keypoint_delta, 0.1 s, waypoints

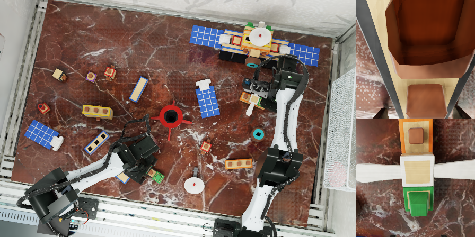R 314 1281 286, 0 100 0, 43 1 90, 37. L -107 1347 49, 28 94 -20, 55 1 83, 54. Camera 1361, 0 98 17, 100 0 0

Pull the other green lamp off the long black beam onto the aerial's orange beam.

R499500501504500502499500494 L503499500496500499503502508
